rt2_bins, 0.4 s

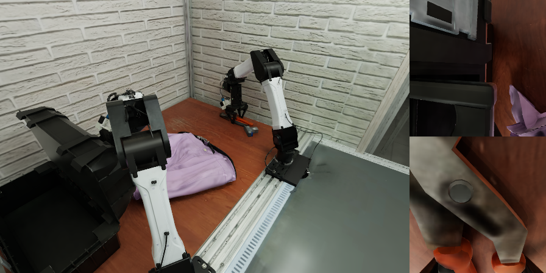R 332 -486 14, -15 2 -99, -16 -99 0, 67. L 429 217 163, 45 64 -63, 4 -71 -70, 21. Camera -159 406 606, 51 -63 -58, -78 -63 0

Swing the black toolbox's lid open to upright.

0 128 128 128 128 128 128 180 124 115 103 101 142 121 255
